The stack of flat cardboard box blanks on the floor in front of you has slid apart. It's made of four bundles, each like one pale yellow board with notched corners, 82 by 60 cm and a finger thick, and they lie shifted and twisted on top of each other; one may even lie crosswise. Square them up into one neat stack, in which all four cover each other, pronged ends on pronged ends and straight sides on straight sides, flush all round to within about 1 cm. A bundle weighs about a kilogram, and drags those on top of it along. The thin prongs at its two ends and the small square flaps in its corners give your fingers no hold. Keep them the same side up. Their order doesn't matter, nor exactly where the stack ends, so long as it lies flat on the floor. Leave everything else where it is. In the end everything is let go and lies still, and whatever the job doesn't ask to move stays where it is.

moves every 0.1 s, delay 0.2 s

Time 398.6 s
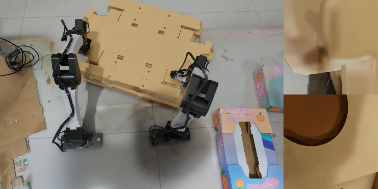C569 R575749366505597524531475592000 L419748418484593532536476590000

R479471546517490507500 L485492513506498503500
R479471546517490507500 L485491513506498503500
R479471546517490507500 L485491513506498503500
R479471546517490507500 L485492513506497503500
R479471546517490507500 L485492513506497503500
R479471546517490507500 L485491513506498503500
R479471546517490507500 L485491513506498503500
R479471546517490507500 L485492513506498503500
R479471546517490507500 L485492513506498503500
R479471546517490507500 L485491513506497503500
R478471548517490507500 L484489515507497503500
R478470549518490507500 L483487517508497504500
R477469550518489508500 L482484518509497504500
R477469550519489508500 L481482520510497504500
R477469549519489508500 L481482520510497504500
R477469549519489508500 L481480522511497505500
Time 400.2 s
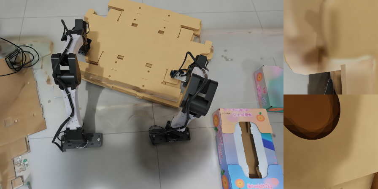C569 R575749367505597525531475592000 L419748418484593532536476590000

R476468550519489508500 L479478523511496505500
R476468550519489508500 L479477523511496505500
R476468550519489508500 L479476524512496505500
R476467551520489508500 L479476525512496505500
R476467551520489508500 L479476525512496505500
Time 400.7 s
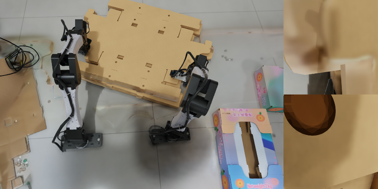C569 R575749367505597525531475592000 L419748418484594531536476590000

R476468551519489508500 L479476525512496505500
R476468550519489508500 L479476525513496505500
R476468551520489508500 L479476525513496505500
R476468551520489508500 L479476524512496505500
R476468550519489508500 L479476524512496505500
R476468550519489508500 L479476525513496505500
R476468551520489508500 L479476525513496505500
R476467551520489508500 L479476524512496505500
R476468551519489508500 L479476524512496505500
R479471541516490506500 L482479519511497504500
R482475531513492505500 L485482513509498503500
R485478521511494503500 L487486506507499502500
R488482512508495501500 L490489501505499501500
R490486502505497500500 L493492495503500500500
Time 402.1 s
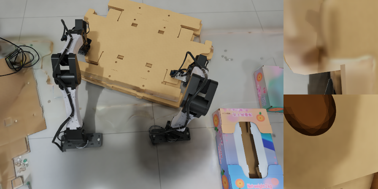C569 R575749367505597525531475592000 L419748418484594531536476590000

R494489493502499498500 L495495490501501499500
R498483487500500498500 L497486486500502498500
R501476485498501497500 L500474483498502497500
R501457491500500497500 L500453484499502498500
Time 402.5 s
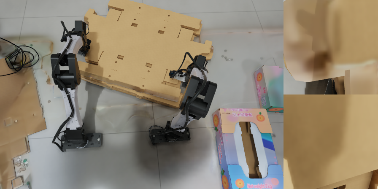C569 R573748366505597525530474592000 L418749417483593533536474590000

R502441498503500497500 L498435489
R506428509507500496517 L498420498505501498517
R509423514509499496517 L498412504508501499517
R510425511508499497534 L500414503508501499534
